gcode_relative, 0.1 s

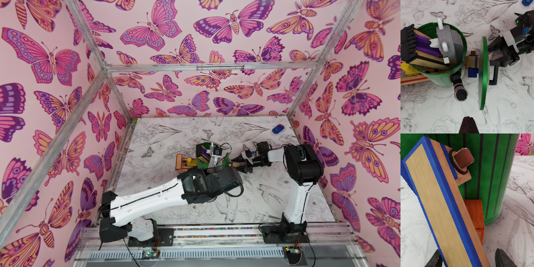R 334 -117 53, -2 99 -17, 100 2 -1, 50. L 186 8 272, 67 -24 -70, -26 -96 8, 0. Camera -105 73 888, 62 0 -78, -2 -100 -1

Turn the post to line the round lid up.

T1 G91 G1 X0.0 Y0.0 Z0.0 A0.0 B0.0 C0.0 S50.3
T2 G91 G1 X0.3 Y-3.0 Z-2.0 A0.0 B-0.2 C-0.4 S0.0
